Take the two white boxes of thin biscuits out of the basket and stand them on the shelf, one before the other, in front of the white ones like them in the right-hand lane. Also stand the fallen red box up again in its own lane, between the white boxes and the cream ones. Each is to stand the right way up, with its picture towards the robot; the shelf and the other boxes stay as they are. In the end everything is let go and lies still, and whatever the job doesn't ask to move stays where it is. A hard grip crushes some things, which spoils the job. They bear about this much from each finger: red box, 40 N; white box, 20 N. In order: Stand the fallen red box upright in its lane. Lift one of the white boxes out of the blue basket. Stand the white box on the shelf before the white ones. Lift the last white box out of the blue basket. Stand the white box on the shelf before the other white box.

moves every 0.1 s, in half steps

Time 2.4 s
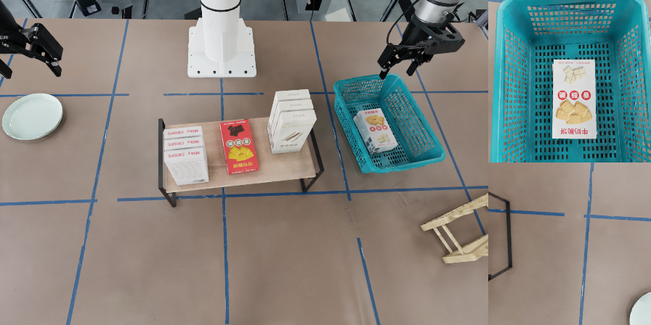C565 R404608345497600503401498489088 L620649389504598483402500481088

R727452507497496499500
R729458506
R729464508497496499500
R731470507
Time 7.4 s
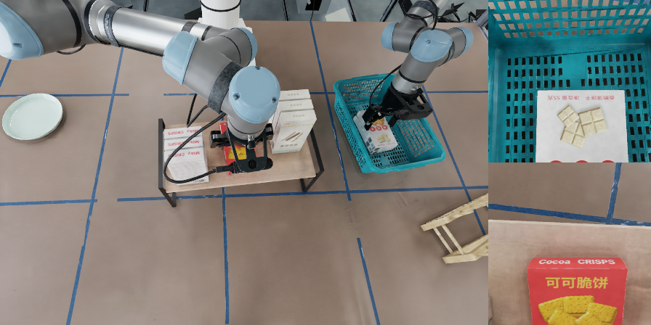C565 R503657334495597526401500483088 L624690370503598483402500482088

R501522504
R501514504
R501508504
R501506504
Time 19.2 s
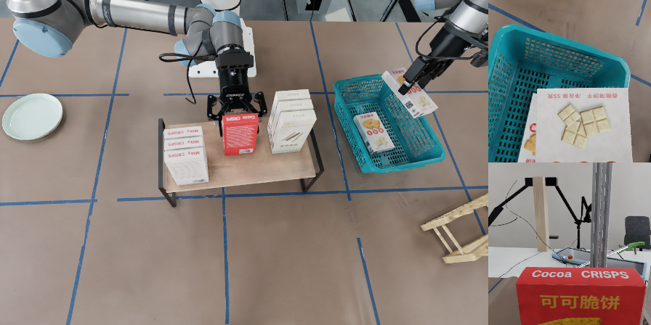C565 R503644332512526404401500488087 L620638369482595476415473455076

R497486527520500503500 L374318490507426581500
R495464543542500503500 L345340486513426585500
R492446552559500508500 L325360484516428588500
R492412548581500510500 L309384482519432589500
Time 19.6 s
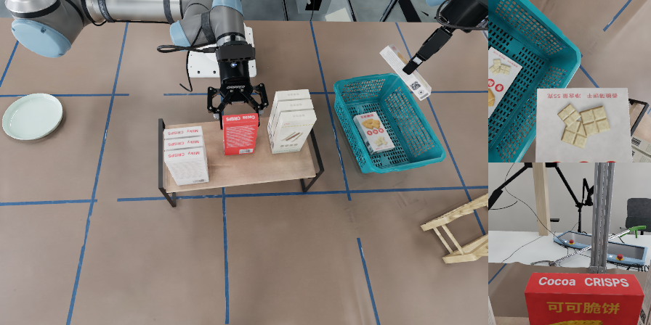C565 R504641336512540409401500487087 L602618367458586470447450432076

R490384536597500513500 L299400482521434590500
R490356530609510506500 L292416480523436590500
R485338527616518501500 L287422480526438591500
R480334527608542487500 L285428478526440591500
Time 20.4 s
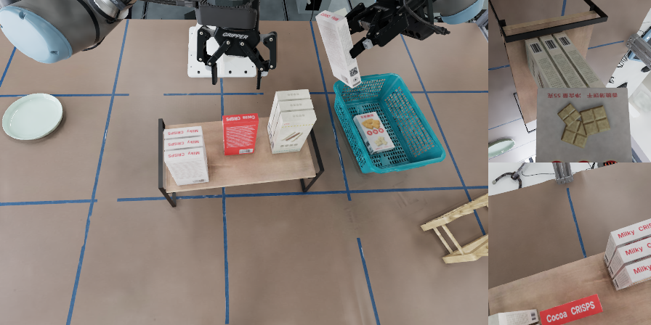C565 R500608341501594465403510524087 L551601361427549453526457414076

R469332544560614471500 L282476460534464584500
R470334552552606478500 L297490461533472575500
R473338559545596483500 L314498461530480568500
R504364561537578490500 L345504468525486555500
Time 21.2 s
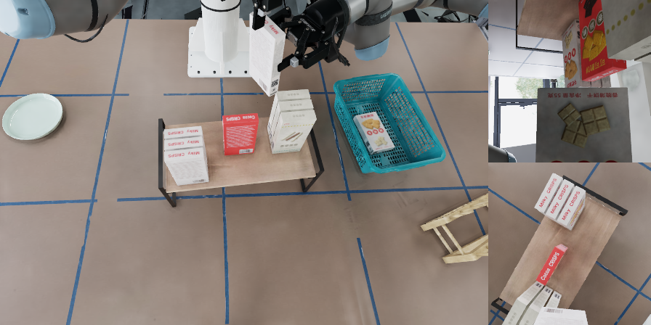C565 R503578354500600497441502581087 L513600353418521447553494415076

R615488538506514500500 L453502490508496516500
R599494529504508500500 L469502492504498511500
R581498523503506501500 L482502496503498507500
R562500517 L489500498
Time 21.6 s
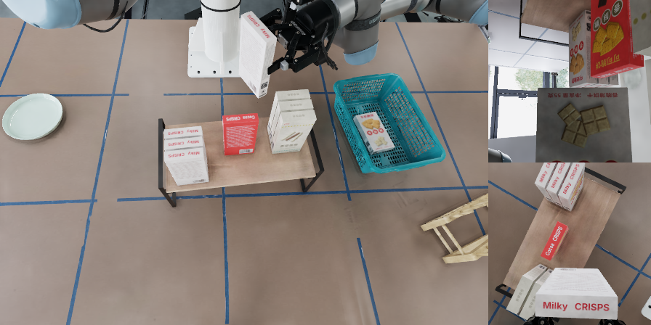C565 R515577357500600499445500584087 L509600352417518446554499416076

R550500513 L494500500
R533500509
R522500507
R514498503
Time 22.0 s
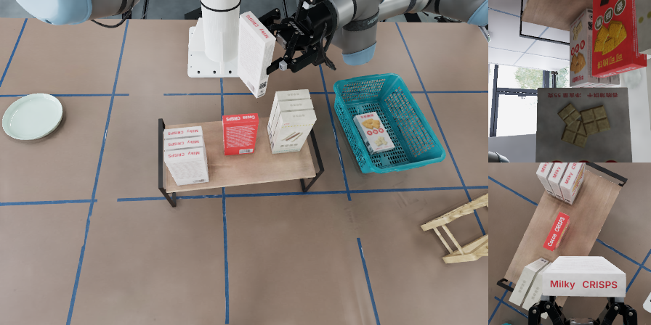C565 R519577358499600500446500584087 L508600352417517446555500416076

R508498504
R505498502
hold
hold
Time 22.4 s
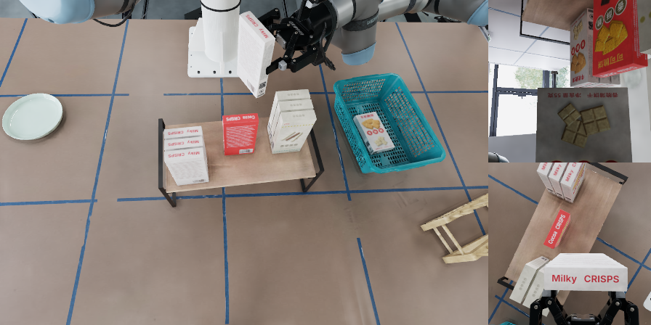C565 R520577359499600500446500584087 L508600352417517446555500416076

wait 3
R485508495
R472516489
R460524485502502499500
R452532480
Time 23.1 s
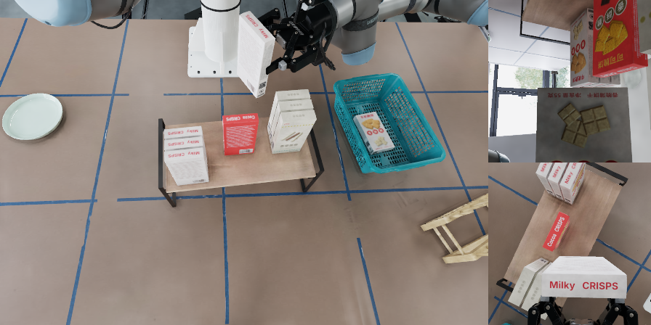C565 R518579358500600500446500584087 L508600352417517446555500416076

R454532479
R458530479
R466526483
R473524485
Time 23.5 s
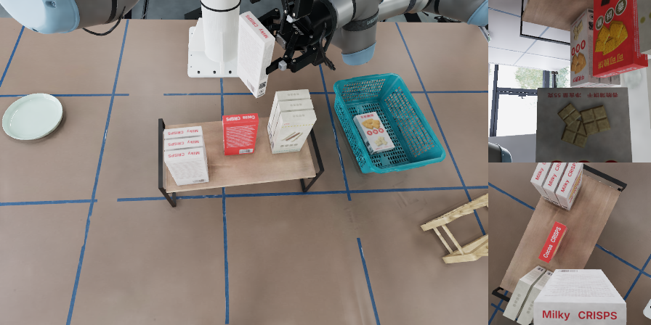C565 R513582356500600500446500584087 L508600352417517446554500416076

R481518488
R486512492
R492506495
R494504496
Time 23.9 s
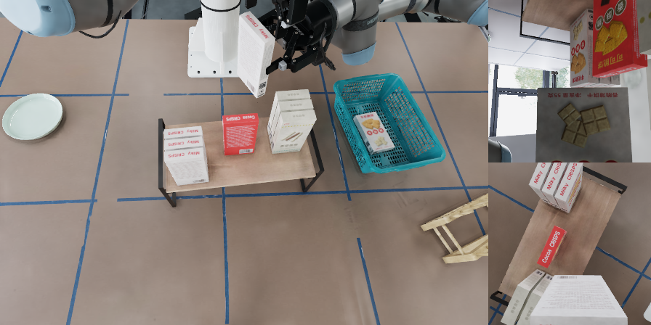C565 R512584355500600500446500584087 L508600352417517446555500416076

R497502497
R497502497
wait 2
R499502498
R500504500
R500506500
R500506500
R501506502
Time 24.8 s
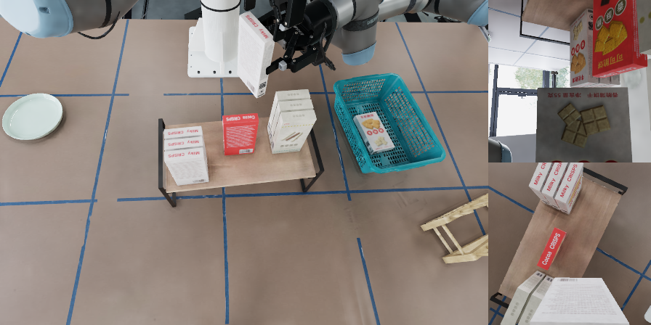C565 R511584355500600500446500584087 L508600352417517446555500416076

R501506502
R501506502
R501508502
R501508504
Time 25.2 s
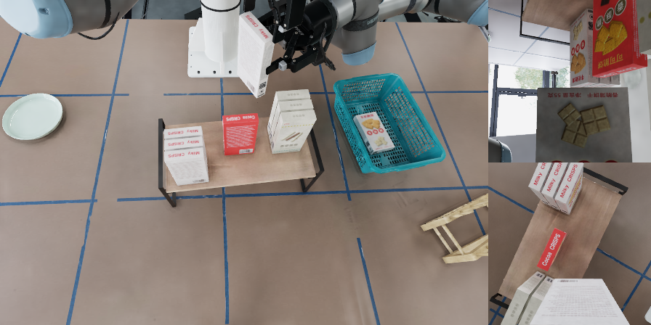C565 R511585354500600500446500584087 L508600352417517446555500416076

R501510504
R503510503
R503510503
R503510503
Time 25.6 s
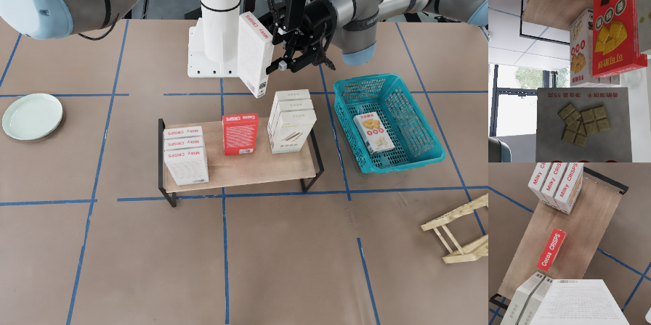C565 R511586354500600500446500584087 L508600352417517446555500416076

R501510504
R501508504
R501506504
R501504504
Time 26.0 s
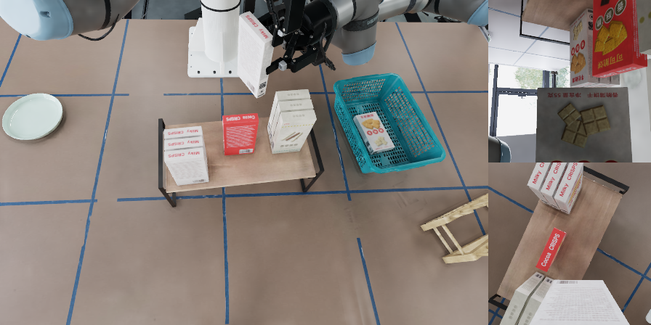C565 R511587354500600500446500584087 L508600352417517446555500416076

R503504503
R503502503
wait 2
R500500500500500500488
R500498500500500500488
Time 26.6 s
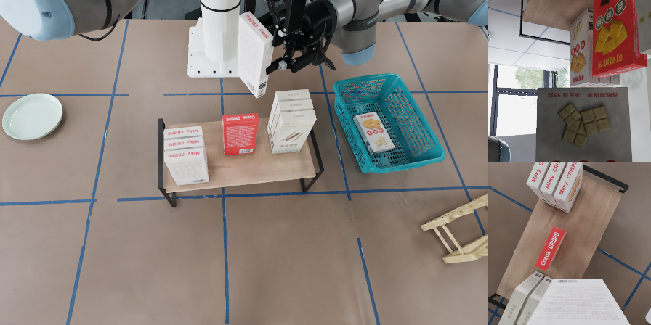C565 R511587355500600500446500584087 L508600352417517446555500416076

R499498498500500500488
hold
hold
hold
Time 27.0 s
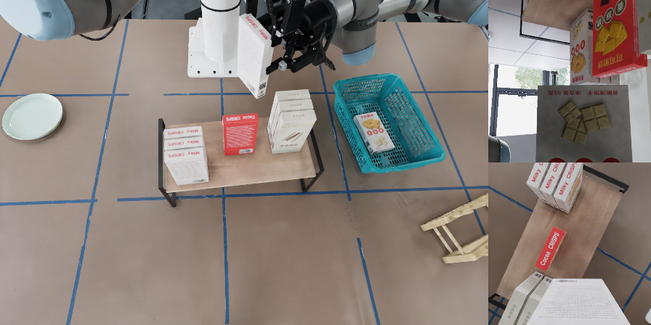C565 R511587355500600500446499584076 L508600352417517446555500416076

hold
L500500500500500500512
L500500500500500500512
L502500499500500500512
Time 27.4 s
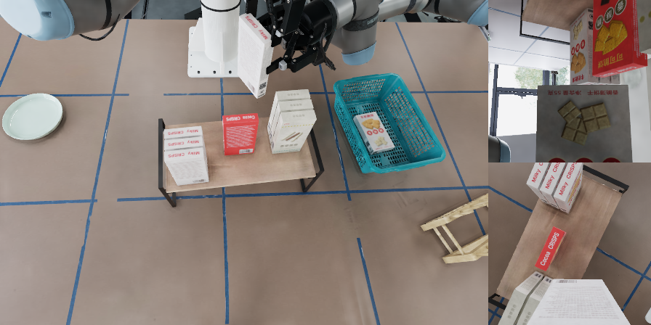C565 R511587355500600501446499584076 L508600352417517446555500416079

L502500499500500500512
R484498491499498498500 L516500509499500498505
R470498482499494498500 L530500518498500494500
R437496464499484498500 L560502535496502489500
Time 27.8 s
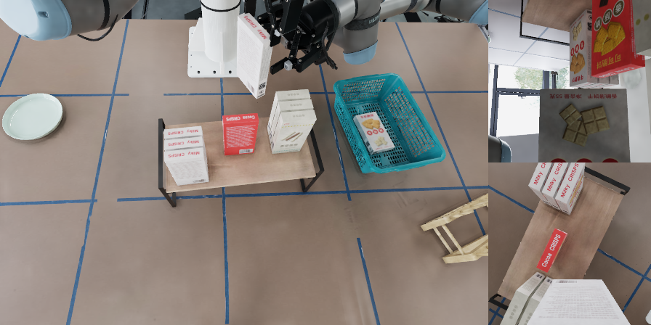C565 R510586354500600500445500584076 L510600353418518446555499416088

R408496447500476500500 L585504549494504485500
R383498444500454500500 L622514559489516470500
R368498445500434500500 L654520562482524458500
R364502457500410500500 L680532552476538441500
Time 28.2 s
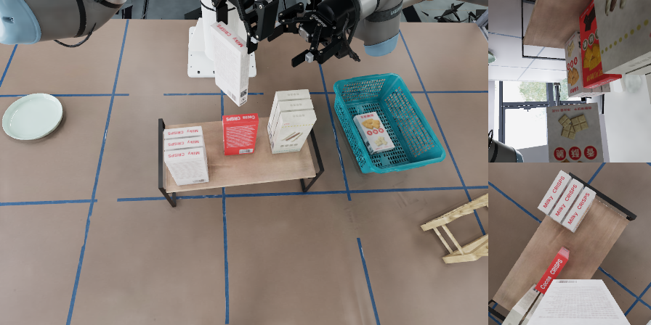C565 R497586347501600500432500573076 L523601359417525450549490414088

R365506470500394500500 L698540543471550428500
R368510479500382500500 L707548533467558418500
R370512485500376500500 L714554529465562413500
R384526488500384500500 L717556525466564410500
